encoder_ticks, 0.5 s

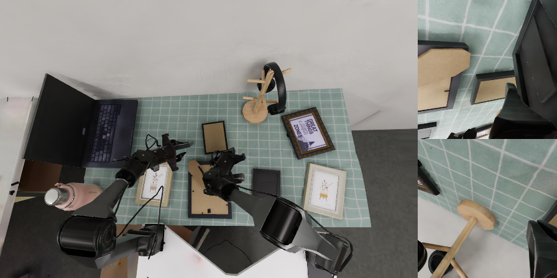R joints 62 126 -80 -56 59 -97, 332 -8 76, 64 -31 -70, -8 88 -47, 0. L joints -4 94 -41 -60 25 -53, 333 204 101, 40 -39 -83, 91 28 31, 36. Camera 153 8 893, 27 10 -96, 4 -100 -9
2755,3484,1136,1412,2714,946,0,2005,3114,1587,1369,2327,1445,36

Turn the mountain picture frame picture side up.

2755,3484,1136,1412,2714,946,0,1998,3101,1574,1372,2340,1435,5
